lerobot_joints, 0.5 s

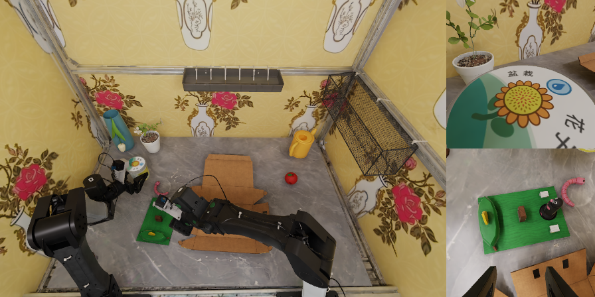R joints 59 108 80 -21 -4 -9, 244 134 122, 27 59 -76, 94 -35 6, 47. L joints 18 113 42 57 49 11, 459 323 104, 84 -52 -16, -52 -85 0, 73. Camera -68 -16 845, 66 -2 -75, -2 -100 1
{"right_j1.pos": 59.5, "right_j2.pos": 107.6, "right_j3.pos": 79.5, "right_j4.pos": -21.2, "right_j5.pos": -3.9, "right_j6.pos": -9.3, "right_grip.pos": 53, "left_j1.pos": 17.9, "left_j2.pos": 113.3, "left_j3.pos": 42.4, "left_j4.pos": 57.3, "left_j5.pos": 48.9, "left_j6.pos": 10.6, "left_grip.pos": 83}

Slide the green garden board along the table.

{"right_j1.pos": 57.9, "right_j2.pos": 118.5, "right_j3.pos": 90.2, "right_j4.pos": -25.2, "right_j5.pos": -10.7, "right_j6.pos": -15.2, "right_grip.pos": 42, "left_j1.pos": 25.3, "left_j2.pos": 118.6, "left_j3.pos": 45.7, "left_j4.pos": 61.0, "left_j5.pos": 48.6, "left_j6.pos": 10.2, "left_grip.pos": 36}
